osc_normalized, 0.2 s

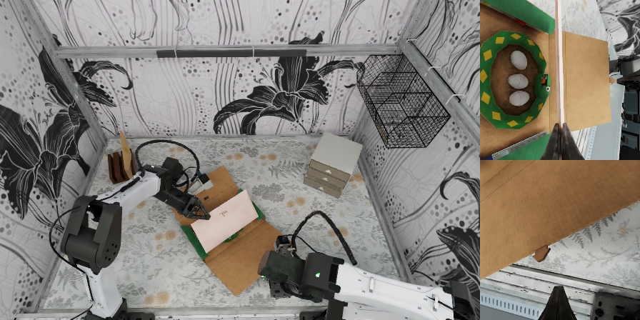R 92 -147 112, 24 18 -95, 13 -98 -15, 0. L 294 69 118, -23 -77 -59, -55 -40 73, 5. Camera -117 -38 910, 63 0 -78, -1 -100 0

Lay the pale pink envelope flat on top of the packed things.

[0.000, 0.000, 0.000, 0.000, 0.000, 0.000, 1.00, 0.003, 0.002, -0.001, 0.000, 0.000, 0.000, 1.00]
